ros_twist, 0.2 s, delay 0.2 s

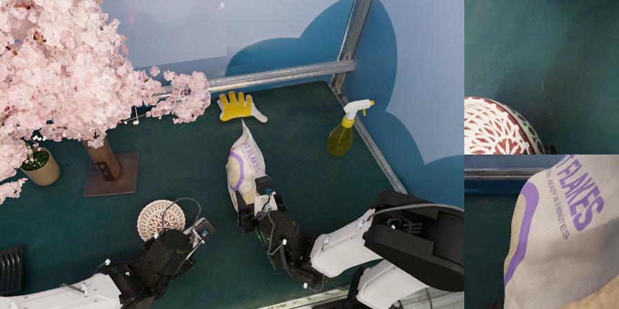R 293 -128 111, 97 10 -21, 10 -99 -4, 62. L 238 58 71, 73 -29 -62, -67 -49 -56, 11. Camera -98 11 807, 59 -14 -80, -22 -98 1

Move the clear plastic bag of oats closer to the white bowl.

right_twist: {linear: {x: 0.017, y: -0.012, z: -0.007}, angular: {x: -0.17, y: 0.05, z: 0.37}}
right_gripper: {position: 0.021}
left_twist: {linear: {x: -0.103, y: -0.064, z: 0.001}, angular: {x: -0.03, y: 0.14, z: -0.28}}
left_gripper: {position: 0.000}
